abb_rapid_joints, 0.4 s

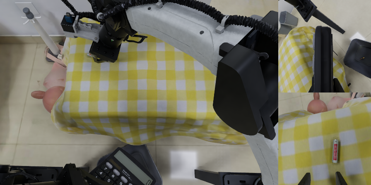R joints 45 138 119 -50 -19 -31, 347 124 51, 1 48 -88, 99 -15 -7, 35. L joints -92 42 31 -35 -4 49, 3 64 133, 4 -70 -71, -64 53 -56, 20. Camera 64 -8 544, 33 3 -94, 3 -100 -2
T_ROB_R: MoveAbsJ [45.3,138.2,119.0,-49.6,-19.3,-31.2], vmax, fine, tool0;
T_ROB_R: g_MoveTo 35.2;
T_ROB_L: MoveAbsJ [-92.1,41.9,31.4,-34.9,-3.7,48.7], vmax, fine, tool0;
T_ROB_L: g_MoveTo 20.2;

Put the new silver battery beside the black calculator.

T_ROB_R: MoveAbsJ [46.2,140.3,120.3,-45.8,-15.7,-29.8], vmax, fine, tool0;
T_ROB_R: g_MoveTo 36.4;
T_ROB_L: MoveAbsJ [-96.0,43.4,28.7,-36.5,-6.8,51.7], vmax, fine, tool0;
T_ROB_L: g_MoveTo 0.0;
